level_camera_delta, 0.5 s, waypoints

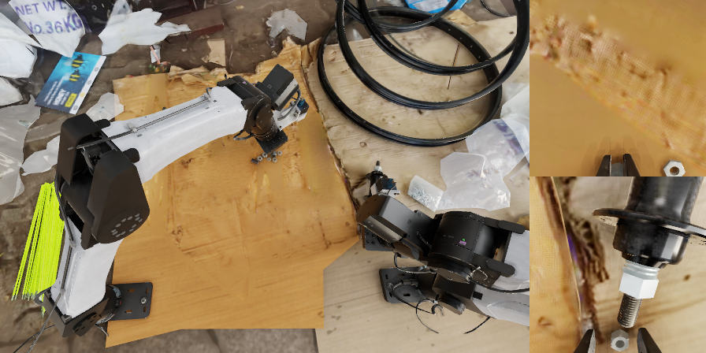R 259 534 63, 2 97 24, 100 -1 -4, 32. L 26 533 307, 23 94 23, 53 8 -84, 10. Camera 547, 1 94 35, 100 -1 0

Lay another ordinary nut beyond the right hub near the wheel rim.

R475431512501499502489 L474422491501492498490
